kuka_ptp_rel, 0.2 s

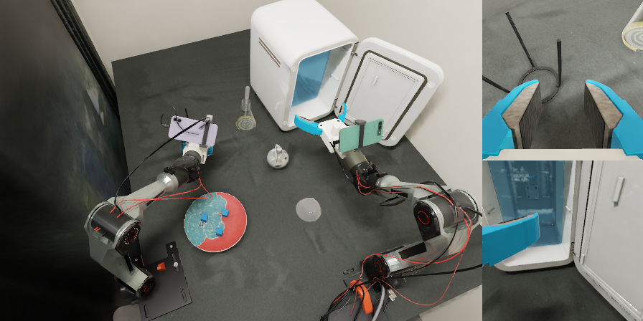R joints -3 89 -31 -4 -55 141, 483 -225 232, 96 27 -11, 27 -96 -1, 157. L joints 38 95 -61 64 28 65, 487 189 87, 79 -2 -61, -13 -98 -14, 46. Camera -173 50 962, 54 -1 -84, -4 -100 -2

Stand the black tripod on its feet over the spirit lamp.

L: PTP_REL {A1 1.07, A2 2.85, A3 -2.81, A4 -0.21, A5 -0.90, A6 0.83}
L: GRIP(46.3)
